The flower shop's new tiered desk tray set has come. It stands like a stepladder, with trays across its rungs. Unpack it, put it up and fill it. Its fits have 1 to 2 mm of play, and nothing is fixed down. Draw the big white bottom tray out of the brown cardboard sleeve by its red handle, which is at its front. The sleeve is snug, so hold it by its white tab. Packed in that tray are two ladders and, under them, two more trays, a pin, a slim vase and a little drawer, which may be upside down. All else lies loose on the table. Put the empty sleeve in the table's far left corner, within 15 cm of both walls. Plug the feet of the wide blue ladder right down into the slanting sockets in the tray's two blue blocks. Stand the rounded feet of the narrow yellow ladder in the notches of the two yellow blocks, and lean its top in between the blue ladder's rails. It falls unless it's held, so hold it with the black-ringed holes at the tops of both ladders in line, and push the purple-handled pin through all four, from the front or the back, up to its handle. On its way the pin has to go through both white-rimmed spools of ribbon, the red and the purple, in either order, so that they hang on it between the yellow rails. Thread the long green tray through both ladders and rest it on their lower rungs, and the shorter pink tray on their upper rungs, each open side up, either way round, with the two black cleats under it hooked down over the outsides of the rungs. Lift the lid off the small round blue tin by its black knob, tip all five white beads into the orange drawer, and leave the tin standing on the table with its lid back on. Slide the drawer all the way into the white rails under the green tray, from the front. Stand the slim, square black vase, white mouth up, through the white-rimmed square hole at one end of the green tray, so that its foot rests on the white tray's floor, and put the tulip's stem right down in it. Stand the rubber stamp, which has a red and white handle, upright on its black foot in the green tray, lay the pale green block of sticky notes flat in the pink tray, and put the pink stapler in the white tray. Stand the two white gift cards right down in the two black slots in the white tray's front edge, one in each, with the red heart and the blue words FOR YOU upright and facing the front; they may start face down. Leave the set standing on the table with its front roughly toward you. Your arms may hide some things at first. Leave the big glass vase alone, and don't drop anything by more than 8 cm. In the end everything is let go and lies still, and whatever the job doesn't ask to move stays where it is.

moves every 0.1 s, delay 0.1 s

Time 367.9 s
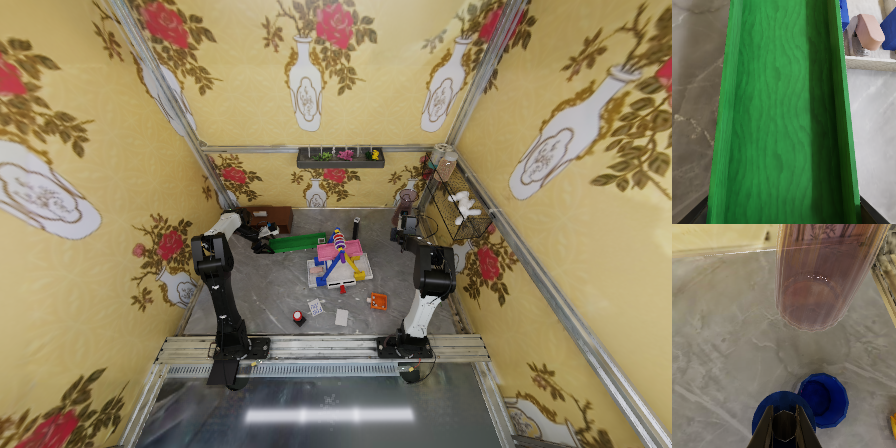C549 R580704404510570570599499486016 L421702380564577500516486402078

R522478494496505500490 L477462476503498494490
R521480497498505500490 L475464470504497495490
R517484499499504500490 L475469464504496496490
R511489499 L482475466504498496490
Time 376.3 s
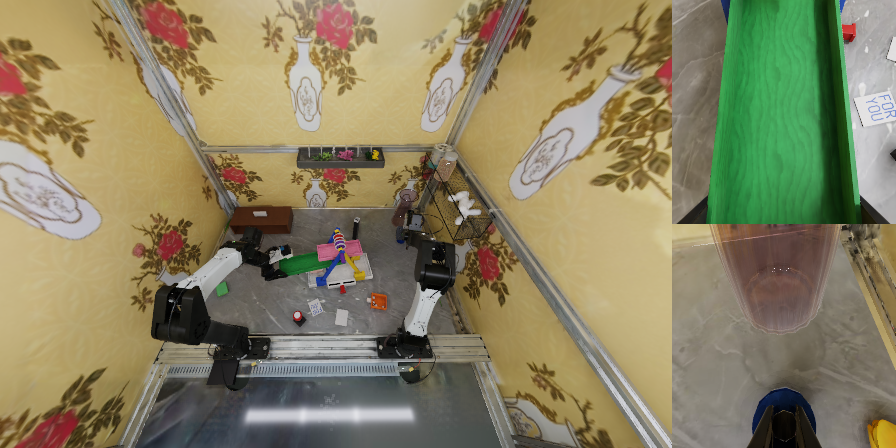C549 R587708407513574566598499481015 L446692347559579515525500403078

R501500505 L508500503
R501500504 L507501502
R501498505503500499490 L505501501
R501496506506500499490 L504501500
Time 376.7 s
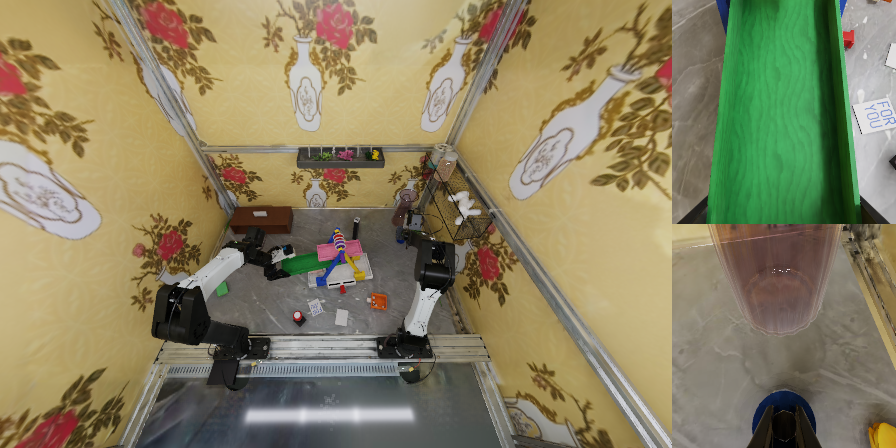C549 R588708408513573567598499481015 L448691347560579515525499403078

R501497505509500498490 L503501498
R501498504510500498490 L502501496
R500497502511500498490 L502501496
R500497499511500498490 L503501496
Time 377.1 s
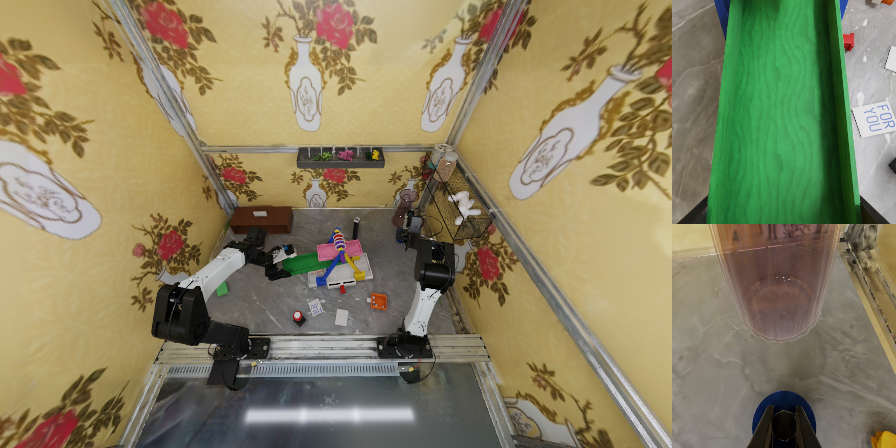C549 R588708409514568572598499481015 L449692347560579515526499403078

R499497498510500498490 L504501497501500501490
R499497496509500498490 L505501499
R499499496507500498490 L506500500501502500490
R499501494506500499490 L507500503
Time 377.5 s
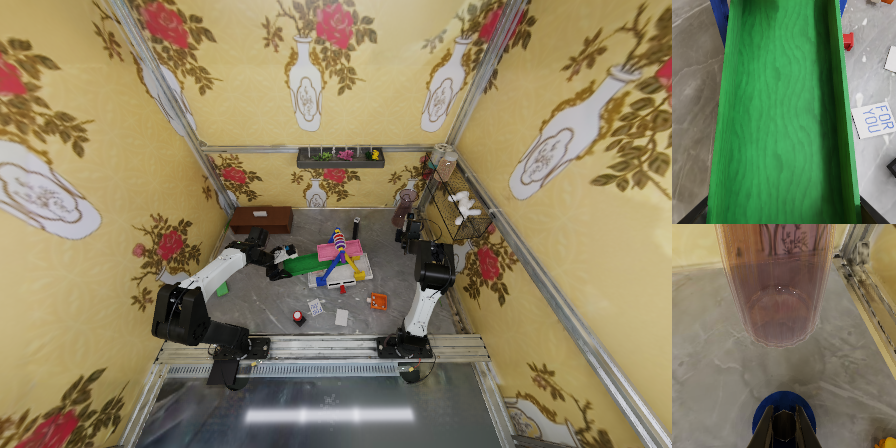C549 R588709408516560578598499481015 L450692347559579514525499403078

R500501495503500499490 L507500505
R499501495 L508500506501502500490
R499501496 L506499505
R499501496 L503499503
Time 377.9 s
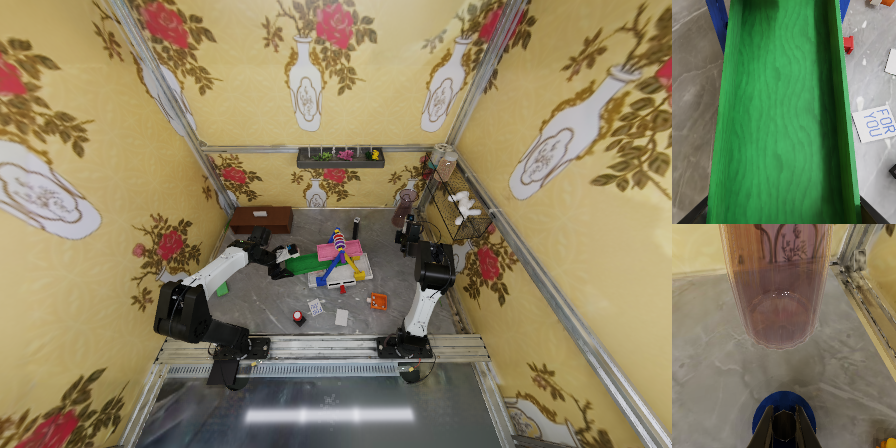C549 R588709408516558580598499481015 L452692348559579514524499403078

R500501496 L502500501
R499501496
R499501496
R499501496
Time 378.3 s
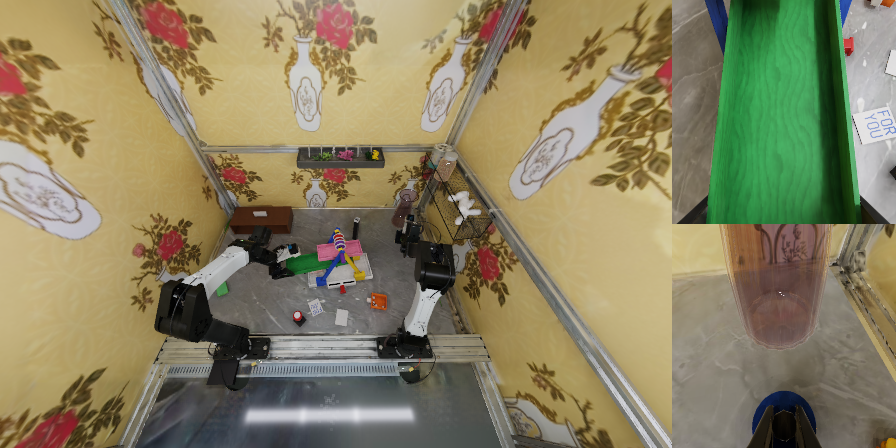C549 R588709408516557580598499481015 L452692348559579514524499403078

R500501497
R500501498
hold
hold
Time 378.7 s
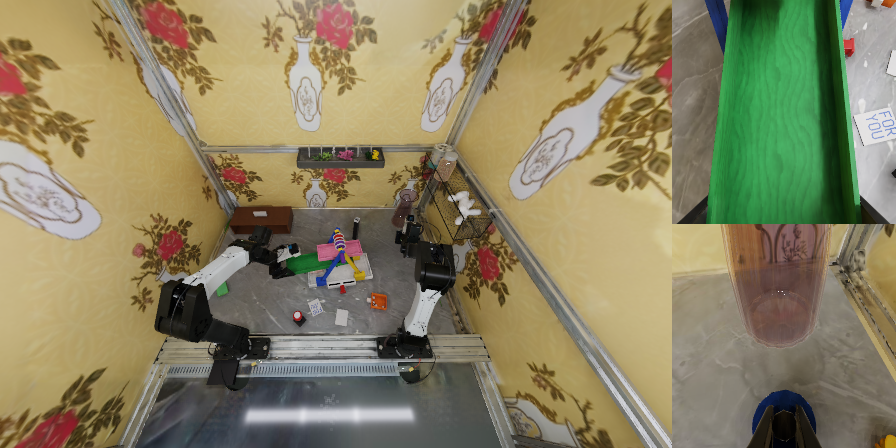C549 R588709408516557580598499481015 L452692348559579514523500403078

hold
hold
hold
hold
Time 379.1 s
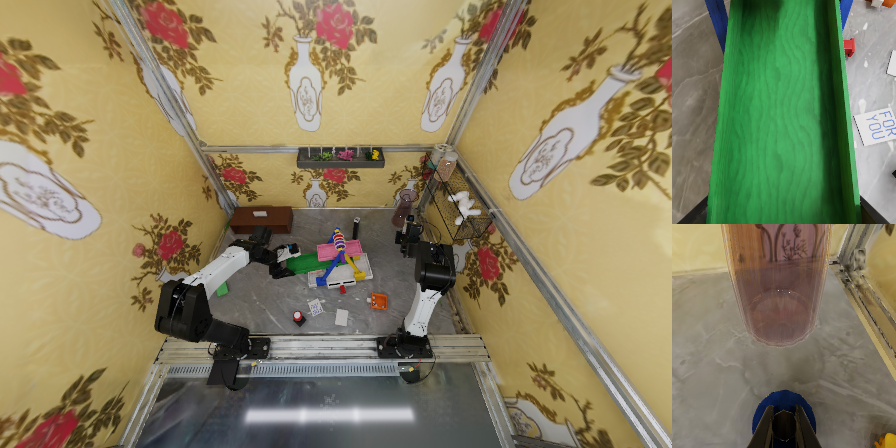C549 R588709407516558580598499481015 L452692348559579514523500403078

hold
R500501500500500500530 L502501502500501500490
R500501500500500500530 L505501505
R500500500500500500523 L508501507500502500490
R501497502 L511500509
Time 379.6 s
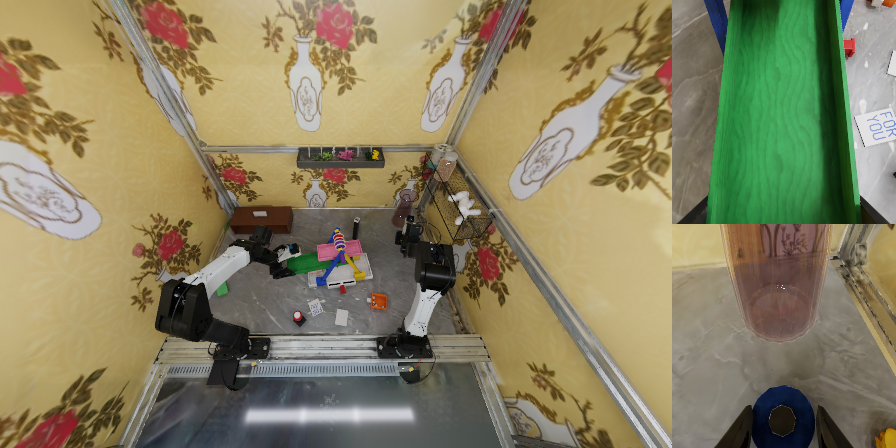C549 R587710407516559579598499481044 L454693349559579513522499403078

R499490496 L513498510501503500490
R498483491500500501500 L514497510
R498473488501500500500 L515497510
R498463491504500500500 L515498510500502499490
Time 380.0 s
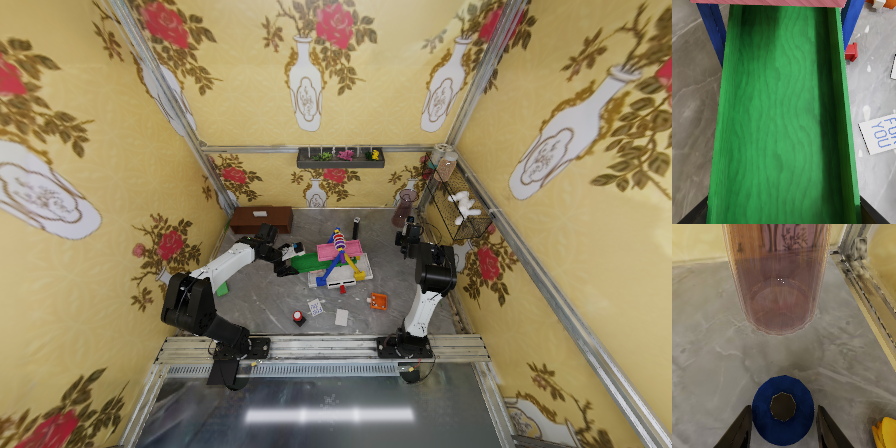C549 R587708403516561577598499481044 L457693351559580512520500402078

R499469496505500499500 L517498510
R500481500504500500500 L520498510
R500493501 L522497509
R500497502 L522497509
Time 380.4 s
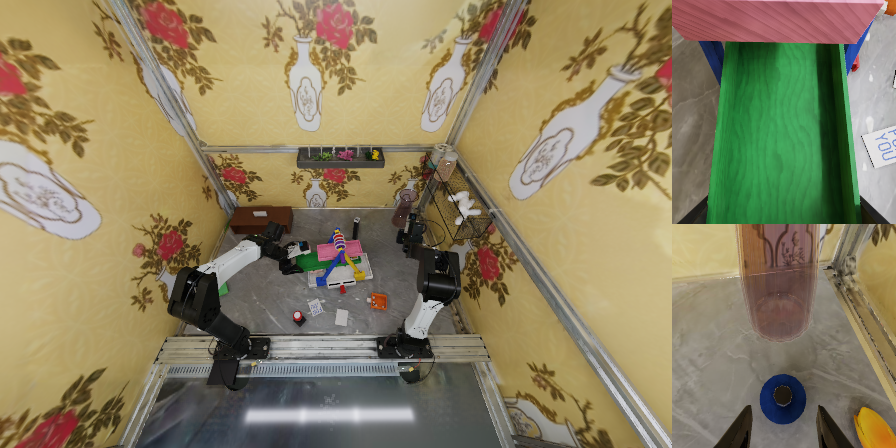C549 R587701402516559579598499481044 L463693353560580510518499402078

R500495503 L522497509
R501493504 L522498508
R501493504 L515497507
R500493504 L514497507501500499490
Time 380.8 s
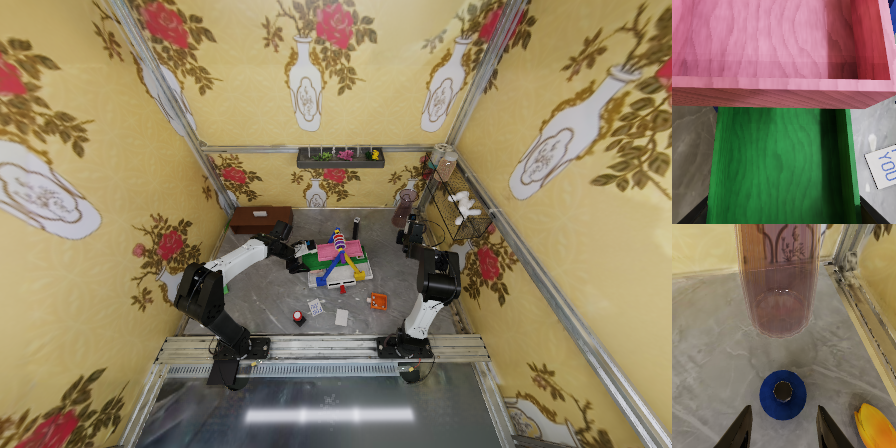C549 R587702402516560579598499481044 L469693354559580510518499402078

R500493504 L513497507
R500493504 L513498507
R500494504 L509497506
R500495503 L505497505
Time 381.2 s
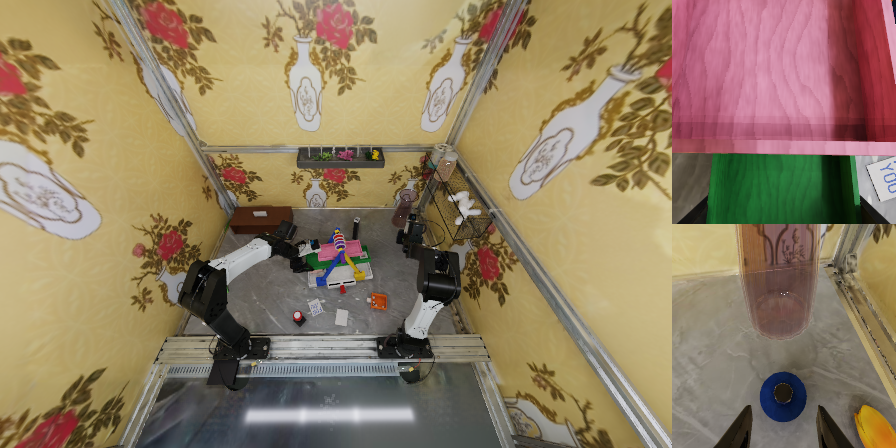C549 R587701402516559579598499481044 L472694355560580510518499402078

R500496502 L503497505
R500497502 L503497505
R500498501 L504500505
R500498501 L504503506502501499490
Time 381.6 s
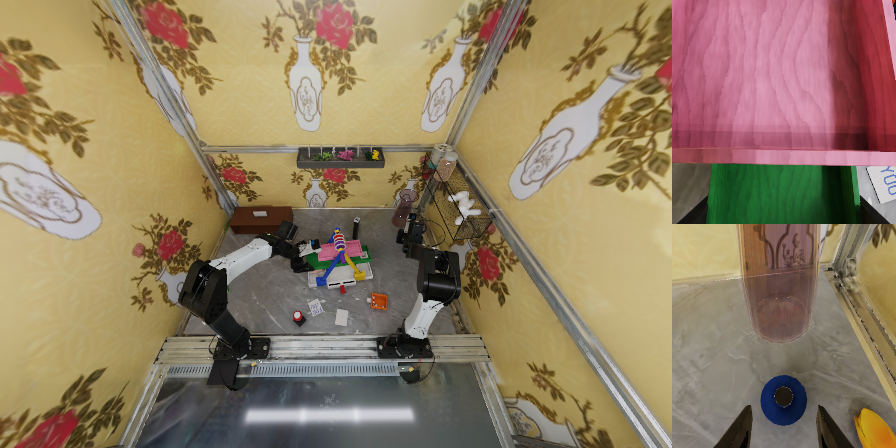C549 R587701402516558580598499481044 L473694355560580510518499402078

R500498501 L503504506
L502505504
L501507502
R501498501 L500509502500500500490
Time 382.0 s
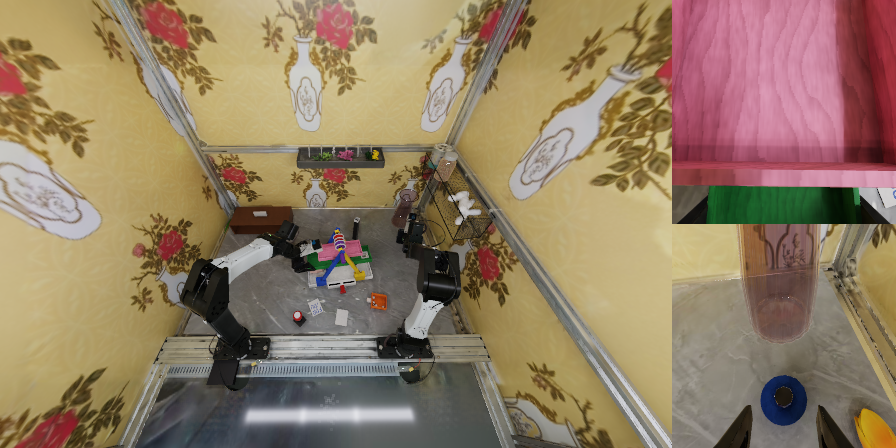C549 R587701402516558580598499481044 L473695356560579510517500401078

R501498501 L499509501
L499507501
L499505501
L499505501
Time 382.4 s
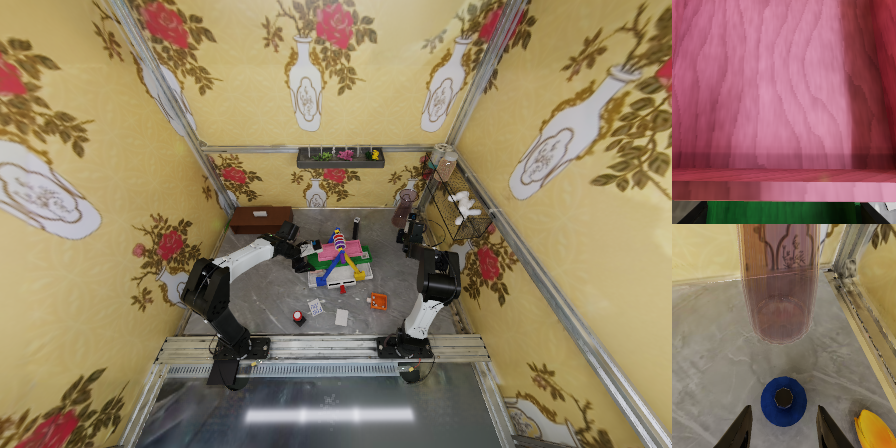C549 R587700403516558580598499481044 L474695356560579510517500401078

L499505501
L499505501
L498505501
L498504500
L498503500
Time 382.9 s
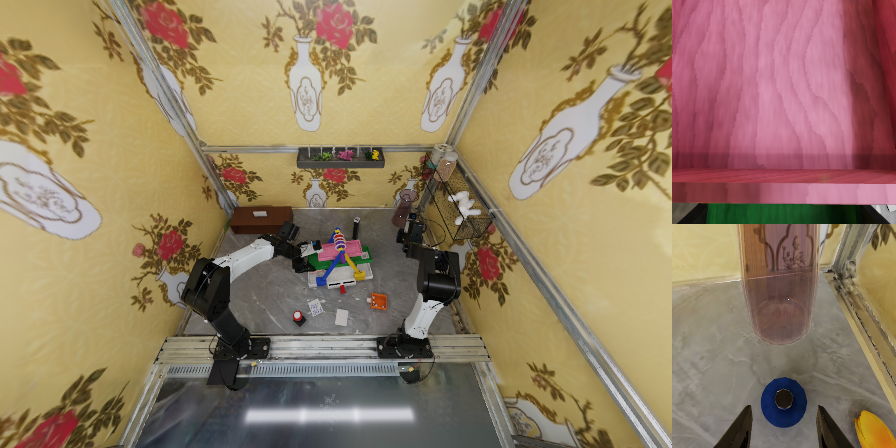C549 R587700403516558580598499481044 L474696356560579510517500401078

L499503500
hold
hold
hold
R492501499497496499500 L500500500500500500514
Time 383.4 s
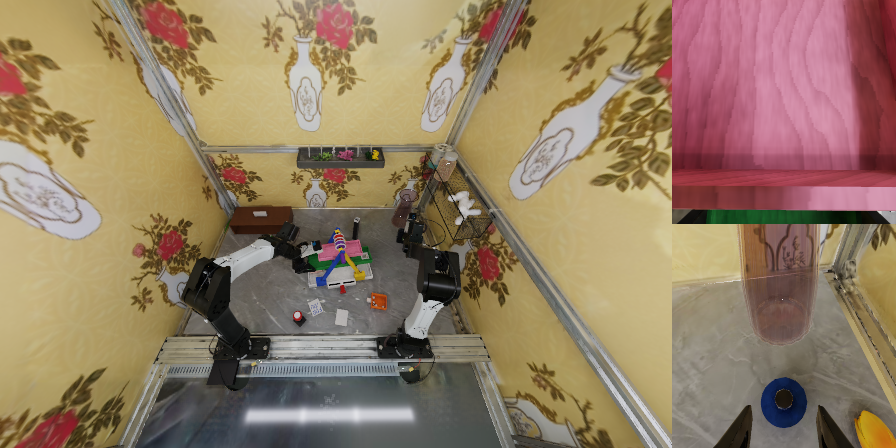C549 R587700403516558580598499481044 L474697356560579510517500401078

R484501498495491499500 L500500500500500500513
R475499498494485498500 L500500500500500500511
R469497497492481497500 L499501498
R461496497491476496500 L494495495498500501500
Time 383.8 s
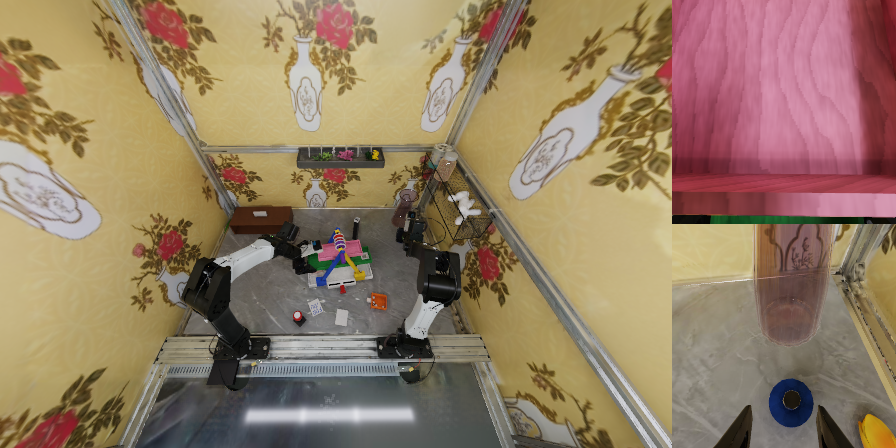C549 R583698403509559580599498490044 L474696356561579511517500401090

R458495497490474496500 L490489493497500502500
R457496495490473496500 L488477493
R457498493489472496500 L486464496
R456500491489472496500 L488456500503500499500
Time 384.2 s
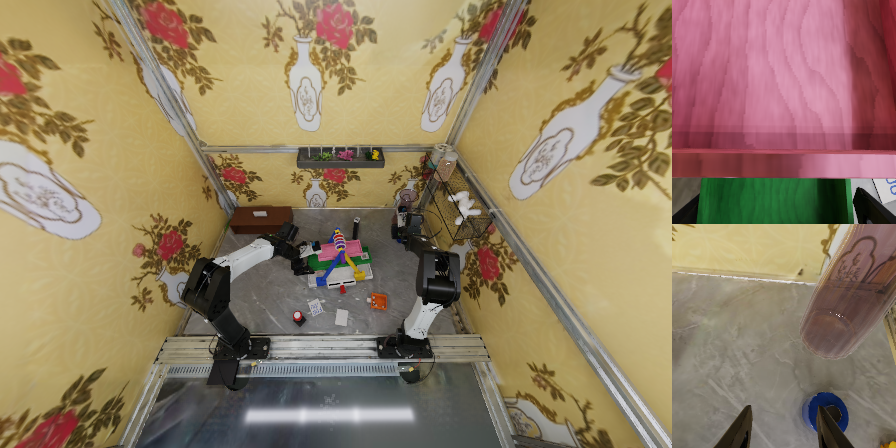C549 R570692406490564577598494517044 L471693355558581508518497402090

R456500490488471496500 L490456499504501498500
R456502490488471497500 L493468496503501498500
R456505489487471497500 L496479495
R457511488485471497500 L492487496501497499500
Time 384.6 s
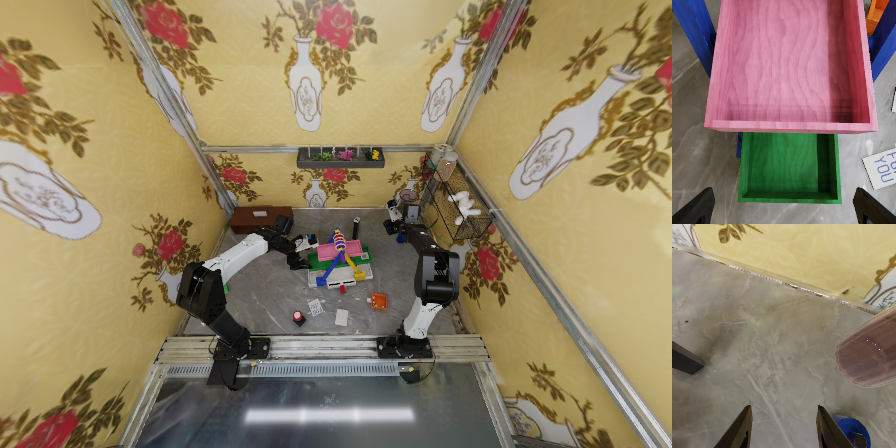C549 R560683407476565572592491539044 L469687356559580510518499402090

R456518487483471496500 L488489499502493498500
R457520486482471496500 L477492497502487498500
R457519484482472496500 L468495496502482499500
R458517483482472497500 L461498496502477499500
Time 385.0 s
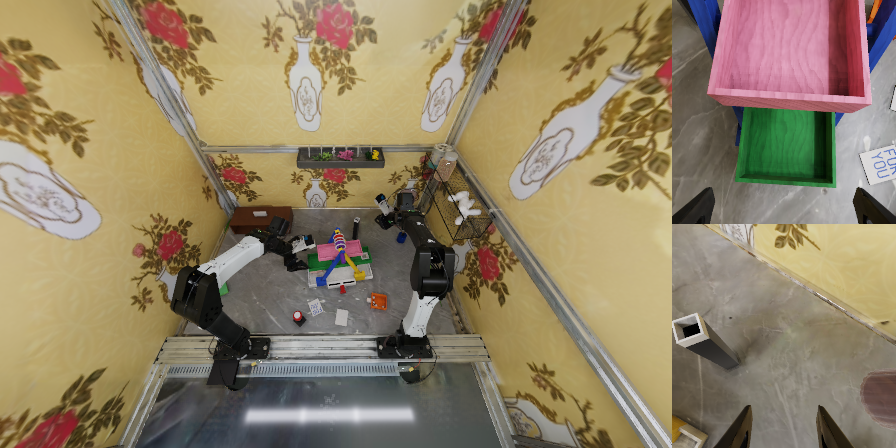C549 R546678409461572557576490564044 L462688353558580516529498404090

R459516483482472497500 L458499497503474499500
R461515484484473497500 L456501498503473500500
R464516485484475497500 L456502499503473500500
R470519485485480498500 L456502500504472500500
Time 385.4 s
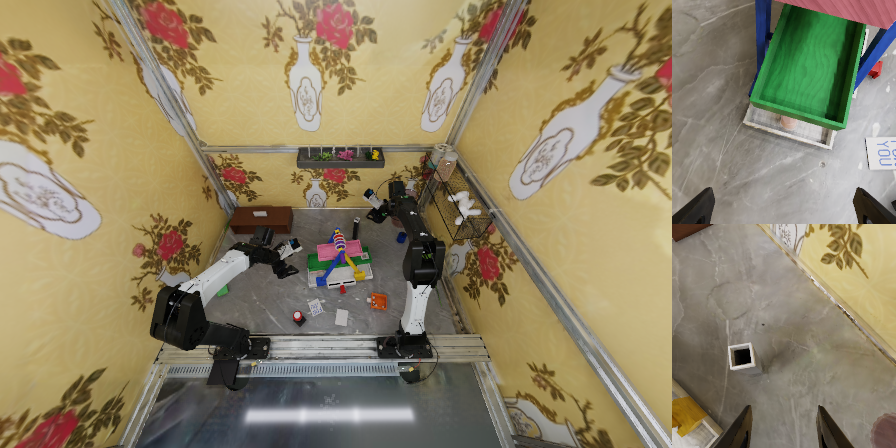C549 R537674411453576545560490579044 L450691351553580528550498413090

R476521486487483498500 L455503500503472500500
R485525484487489499500 L455502499503472500500
R491526485488492500500 L455502500504472500500
R494527486489495500500 L455503498503473500500
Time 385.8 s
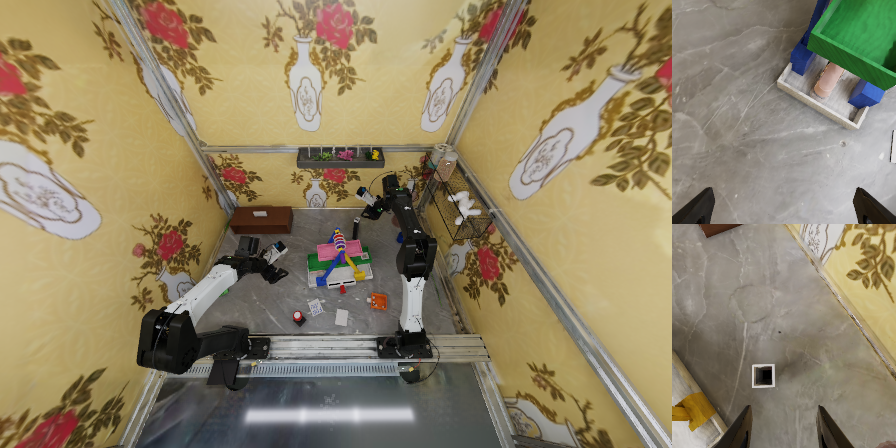C549 R532672410450578538551492585044 L437694348544580542571498430090

R494525489490496500500 L454504498503473501500
R495525491491497500500 L454503499503473501500
R495524491491497501500 L454504498503473501500
R495521493492497501500 L454504497504473501500
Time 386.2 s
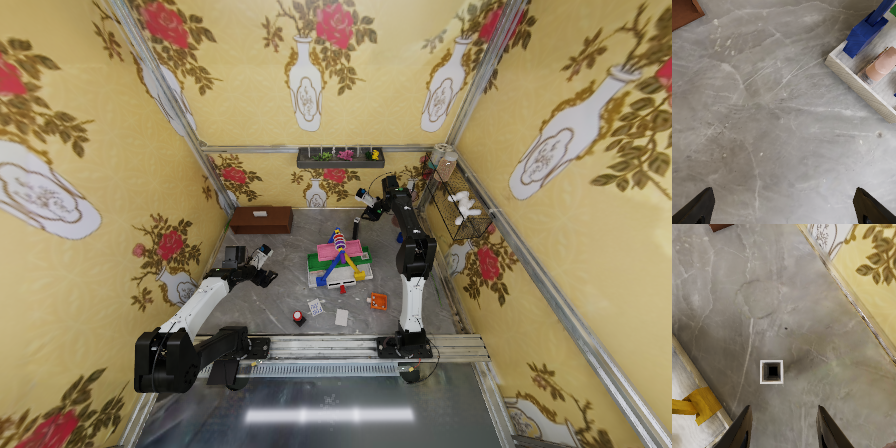C549 R531675409449579534550495587044 L423697346531580552587498451090

R496516494494498501500 L453504497504473501500
R497509496497499500500 L453504497504473501482
R499502498 L453503497504473502482
L453503497503473502491
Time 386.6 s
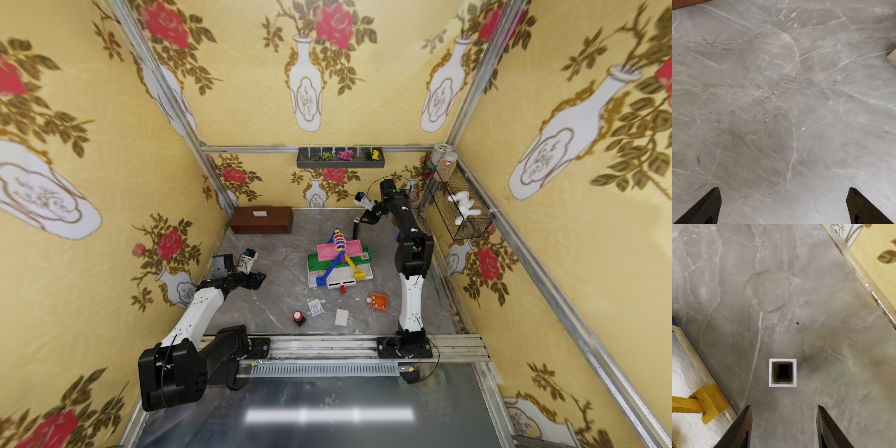C549 R530679407448581529548500588044 L409701344516579559597498476073

R501498500 L452503497504473502500
R501496501 L451503496504472502500
R501496501 L451503495504472502500
R501495501 L451501496504472503500
